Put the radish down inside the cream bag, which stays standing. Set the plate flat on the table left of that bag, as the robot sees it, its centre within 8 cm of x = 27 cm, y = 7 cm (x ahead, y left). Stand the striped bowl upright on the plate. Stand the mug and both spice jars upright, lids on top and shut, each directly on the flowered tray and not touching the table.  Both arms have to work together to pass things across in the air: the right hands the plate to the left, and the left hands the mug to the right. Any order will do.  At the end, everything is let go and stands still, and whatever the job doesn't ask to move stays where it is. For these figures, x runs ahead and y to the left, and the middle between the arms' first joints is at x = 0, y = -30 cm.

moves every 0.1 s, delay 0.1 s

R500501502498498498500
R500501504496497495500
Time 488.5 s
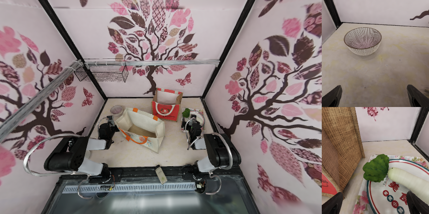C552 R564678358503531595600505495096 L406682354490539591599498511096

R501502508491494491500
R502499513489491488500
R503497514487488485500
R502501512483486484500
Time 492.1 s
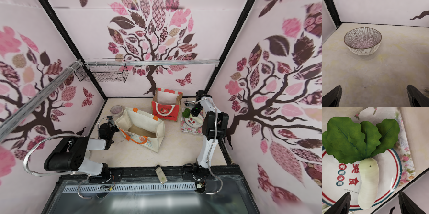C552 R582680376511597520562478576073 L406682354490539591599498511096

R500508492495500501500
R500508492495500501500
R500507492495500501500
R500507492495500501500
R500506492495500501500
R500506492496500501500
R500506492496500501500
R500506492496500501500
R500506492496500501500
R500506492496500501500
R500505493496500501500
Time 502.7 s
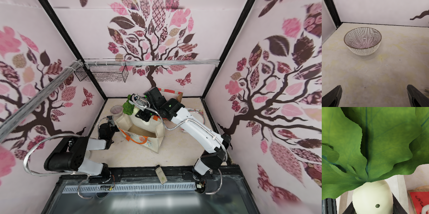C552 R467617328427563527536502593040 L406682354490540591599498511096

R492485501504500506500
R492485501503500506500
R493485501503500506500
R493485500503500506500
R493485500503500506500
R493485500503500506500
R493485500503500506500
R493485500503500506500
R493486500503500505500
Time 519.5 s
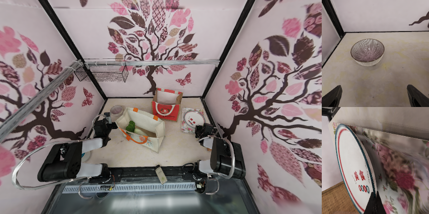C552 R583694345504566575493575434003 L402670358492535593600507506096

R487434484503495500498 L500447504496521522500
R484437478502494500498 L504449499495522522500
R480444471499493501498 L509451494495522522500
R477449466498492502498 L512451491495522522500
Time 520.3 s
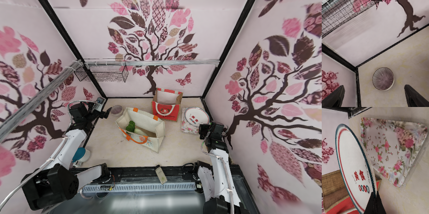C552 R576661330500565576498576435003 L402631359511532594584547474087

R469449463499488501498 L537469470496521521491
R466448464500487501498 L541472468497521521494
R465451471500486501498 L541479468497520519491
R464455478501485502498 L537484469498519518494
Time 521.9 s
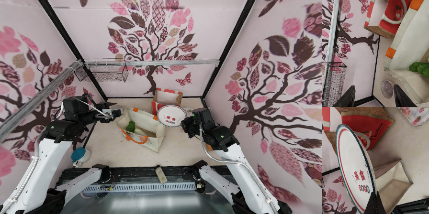C552 R533631319461572557536569438003 L441610331544548576512580442055

R460464513510492507498 L518495474501511513500
R458465512510492507498 L518497474501512514500
R458466512509493507498 L518500475500512515500
R461467510509493507498 L516500478500511513500
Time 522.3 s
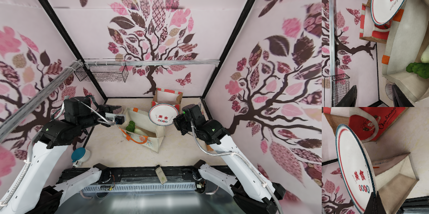C552 R520629321455572553543570443003 L449608324548552571494582443051

R463467510508494508498 L517501478500512514500
R467469509508495508498 L516503478500512514500
R473469507508496508498 L513503481500510512500
R476470507508497508498 L510504484501508511500
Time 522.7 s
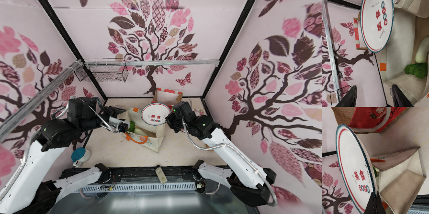C552 R510627322451572549548570447003 L456607317552557564476581447051

R480471506508498508498 L508504487501507510500
R480471506508498508498 L509503488501507509500
R485471506507499508498 L505501493500504507500
R486471506507499508498 L503502496500503505500
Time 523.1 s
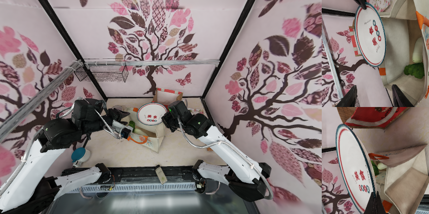C552 R505627322449571548550570449003 L460609313552561560465579450051

R486471505507499508498 L503503498500502504500
R485472504507499508498 L505504497500503504500
R486473504507499508498 L506504497500503503500
R486473505507499508498 L504505500
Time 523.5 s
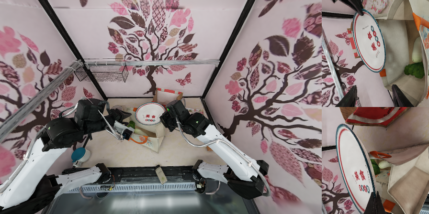C552 R503626322448571547550570450003 L462609313551563559461578451051

R486473505507499508498 L502506503
R487472505507499508498 L502505504
R489472505507500508498 L502505503
R492472505506500508498 L503503502
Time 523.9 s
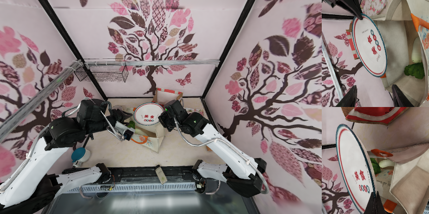C552 R501626322447571547551570450003 L462610313551563558459577452051

R492473505506500508498 L502503501
R493473504506500508498 L502502501
R493475504506500507498 L502503501
R493475504506500507498 L501503501
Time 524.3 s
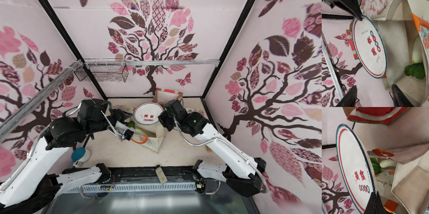C552 R500626323447571547551571451003 L463610313551563558459578452051

R493475504506500507498 L501502501
R494475504506500507498 L502503500
R494474504506500507498 L501503500
R494477503506500507498 L501503501
R495481502505500506498 L501502501
R495484502504500505498 L501502500
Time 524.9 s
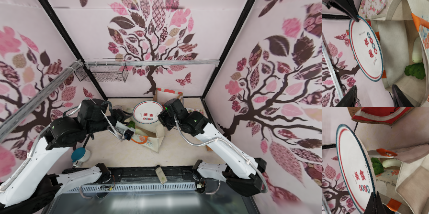C552 R500623323446569548549573452003 L463610313551563558459577452051

R496484502504500505498 L501502500
R496484502504500505498 L501502500
R496484502504500505498 L502502500
R496484502504500505498 L501502500
R496484502504500505498 L501502500
R496485502504500505498 L501502501
R497488501503500504498 L501502500
R499492500502500503498 L501502500
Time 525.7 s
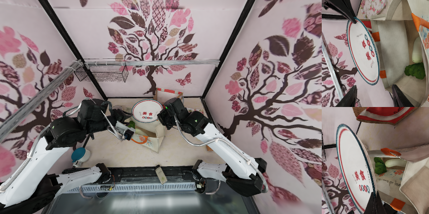C552 R499621324444566549547575454003 L463610313551563558459577452051

R500495499 L501502500
R501495499 L501502500
R501495499 L501502500
R501496499 L501501500
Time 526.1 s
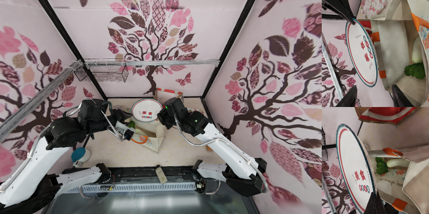C552 R498621324443565550547576454003 L463611313551563558459577452051

R501496499 L501501500
R501496499
R501496498
R501498499500500500498 L503504502498499500500
R500500500 L504507505497499502500
L507512509496499502500
L508514512496499502500
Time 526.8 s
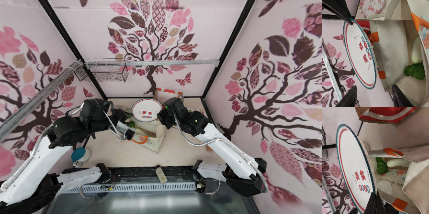C552 R498620324443565550546576454003 L463612314550565557457576451051

L509513511498499500494
L509511511499499499494
L508509510500499499490
L508506510500499498493
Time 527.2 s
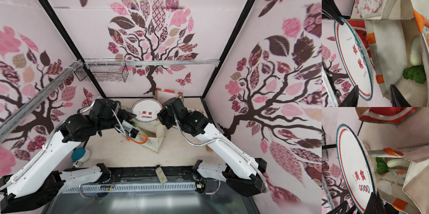C552 R498620324443565550546576454003 L466617317549568555456574449044

L507505509500499498491
L506504507500499498495
L504502505500499499463
L502501503500499499465
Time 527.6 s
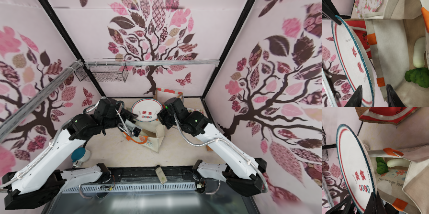C552 R498620324443565550546576454003 L468619320549567556456574449024

L501500502500499499486
hold
hold
hold
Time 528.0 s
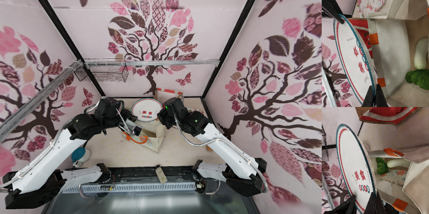C552 R498620324443565550546576454003 L468619320549566556459575448003

R500501499499500500540 L500502499
R500501499499500500540 L500502499
R501502499499500499529
R502509497497499497500 L500494502
R503510497497499497500 L500493502
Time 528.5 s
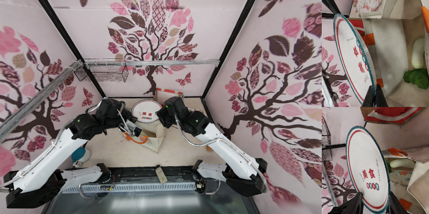C552 R498618325442563552544578456043 L468621320548568555456573448003

R503510497497499497500 L501493502
R503510497497499497500 L501493501
R503510497497499497500 L501493501
R506506493497499497500 L501493502
R510502490497500497500 L501493502
R517494483497500497500 L497493498
R524487478497500497500 L493493493
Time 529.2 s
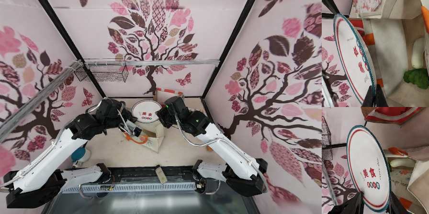C552 R498617324441562552544578456044 L468621320548568555456573448003

R535490473495499494500 L481492486502498497497
R542498472493498491500 L470490480504497497497
R537510476492497489500 L471486480505497496497
R537529483489495485500 L467486490505494495497
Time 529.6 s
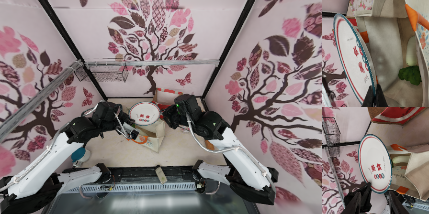C552 R506607319440560553542580458044 L463622316547569555456572447003

R535544488487492483500 L464490501505491496497
R537552491486491481500 L458495508504488497497
R526546488487491484500 L471494505503492497497
R524547486487489485500 L473492504503493497497
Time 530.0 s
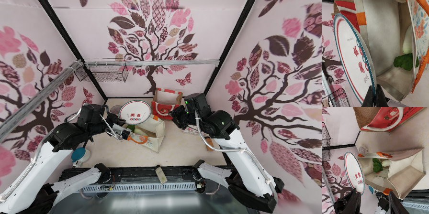C552 R517612319446568549551573454044 L449622317540567563464575444003

R526548487487488485500 L472492506503493497497
R533554490485489484500 L464495508503490497497
R525544488487490487500 L473494505503493497497
R523544486486489488508 L475494504503494497497
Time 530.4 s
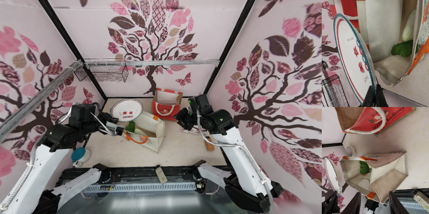C552 R525621320451576542561564453044 L438622320532567568471575440003

R524546487486488488508 L474494505504493497497
R531553488484489487500 L466496507504490497497
R524545488485490489500 L475494505504493498497
R523543486484489490505 L476492506505494498497
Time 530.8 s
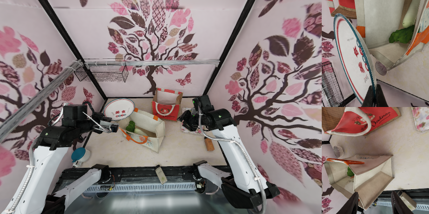C552 R533630320456583535569556454051 L426624322523567570480574436003

R524543485484488490505 L474493507505494498497
R531548485483489489500 L466495509505491498497
R523542483484490492500 L476494508505493498497
R523540482484490492500 L478495509506494498497
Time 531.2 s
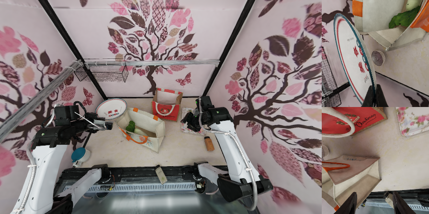C552 R541638321462588527577546456055 L415626324514568572488574433003

R526539482484489492500 L475497510506494498497
R532544482482489492500 L465500511506491499497
R525538481483491493500 L474496510506493500497
R525537479483490493508 L480502508507495500497
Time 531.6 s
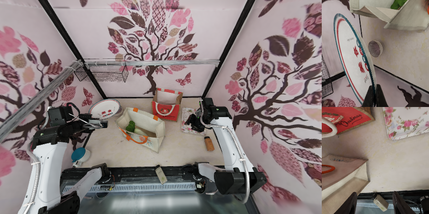C552 R550646322467592520582538458055 L404629325505568573496573432003

R528536478483489493508 L481509506507495500497
R535541478481490493505 L475517503507493499497
R526535477482492495500 L482505503508495500497
R524533475482490495505 L490505503509497501497
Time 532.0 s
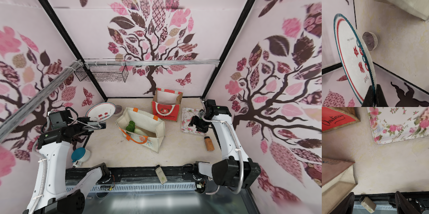C552 R560654323473596513587530461063 L397638324499570572504572430003

R526530474482489495505 L496509502510498502497
R533534473480489495500 L495520498509497501497
R525531473481492496500 L496512500508498501497
R524529471481491497500 L494511502509497501497
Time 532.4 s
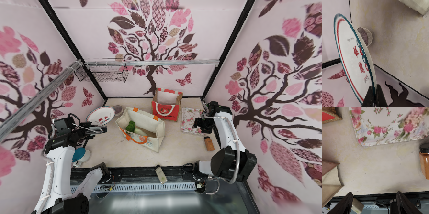C552 R569661322480598504591521465067 L395648322496570572506572431003

R526528472481490497500 L496512503510497502497
R532531472480489497500 L496522500509496502497
R524527473481491498500 L497512502508496501497
R523525473482490499500 L495511503508495501497
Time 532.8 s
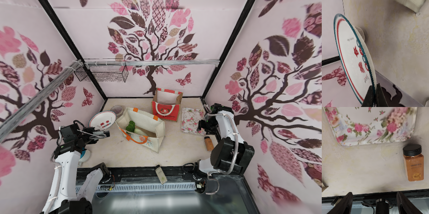C552 R580667321486599495594512469067 L395660319495569572508572431003

R524525472482490499500 L493513504508495502497
R530528470481490499500 L494523501507494502497
R521524472482492500500 L495514502506495501497
R518523472483491500500 L494513503506495501497
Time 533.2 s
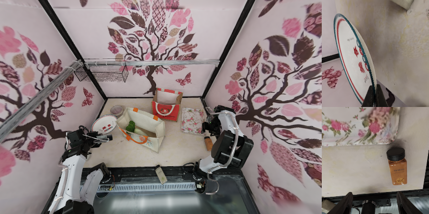C552 R590673319491599487597505475067 L395671317492570571510571431003

R515522472483492501500 L494510505506495502497
R515522471483493501500 L495513504506495501497
R513522470483494502500 L496512503504495501497
R508520471484494503500 L496506505504496501497
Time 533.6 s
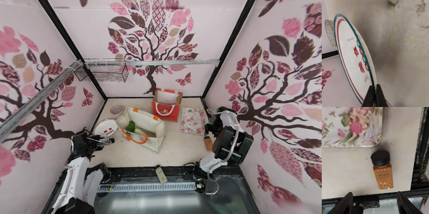C552 R597678318497598482598499480067 L394680315490572569512570429003

R504519472484495504500 L496501507504497501497
R499516472485496505500 L495497507505497501497
R496516472486497505500 L496496507505498501497
R494515472486497505500 L497497507504498500497
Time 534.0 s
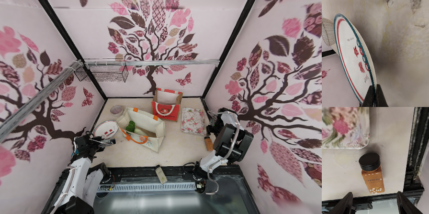C552 R602681318501598479599496484067 L394684314488572568513569429003

R493516472486498506500 L497498506504498500497
R493515473486498506500 L497498506503498500497
R491516472487499507500 L497499507504498500497
R488516472487500507500 L497499508505498501497
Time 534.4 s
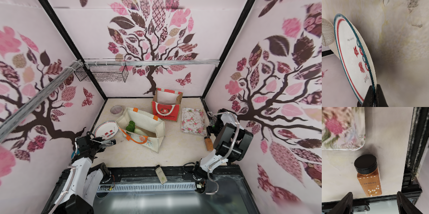C552 R604683317502598478599495485067 L394686314488573567513568428003

R487515472488500507500 L497497508506498501497
R487512473488500507500 L498494508506499501497
R487510474488500507500 L497490509506499500497
R487508474488500507500 L497488510506499500497
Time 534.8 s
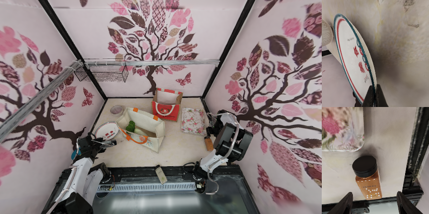C552 R604685317502598478599495485067 L394689313488573567513568428003

R487508474487500507500 L498489509506499500497
R487508473487500507500 L498489508506499500497
R487508473487500507500 L498489508506499500497
R487508473487500507500 L498490508505499500497
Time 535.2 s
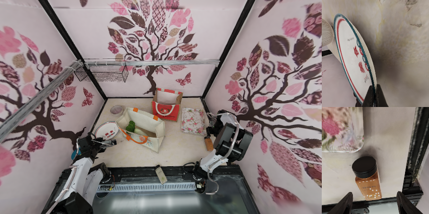C552 R604685317502598478599494485067 L394689314487573567513569428003

R487508473487500507500 L499491508505499500497
R487508473487500507500 L498490507505499500497
R487506475488500507500 L498490507505499500497
R490502479490500506500 L498490507505499500497
R493498486494500504500 L499491507505499500497
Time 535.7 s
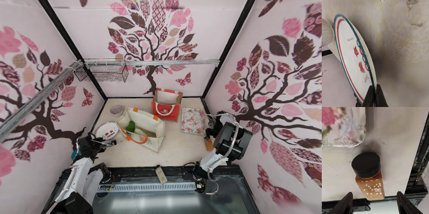C552 R602688313499596472599497485067 L394688314487573568513569429003

R494498489495500503500 L499490507505499500497
R494498490495499503500 L498491507505499500497
R494498490495499503500 L498491507505499500497
R494498490496499503500 L498491507505499500497
R494498490496500502500 L498490507505499500497
R494498490496500502500 L498490507505499500497
R495498491496500502500 L499490507505499500497
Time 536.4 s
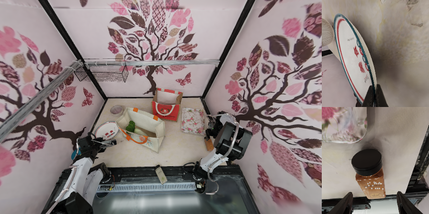C552 R602688312498596471599497486067 L394688314487573568513569429003

R495497492496500502500 L499490507505499500497
R495497492496500502500 L498491507504499500497
R495497492496500502500 L498491507504499499497
R495497492496500502500 L498491507504499500497
R495497492496500502500 L498490507505499500497
R495497493497500502500 L499489507505499500497
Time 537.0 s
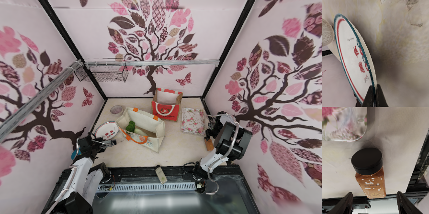C552 R601688312498595470599498486067 L394689314487573568513569429003

R497498495 L498489507505499500497
R498499497 L498490507505499500497
R499499499 L498491507505499500497
L498490507505499500497
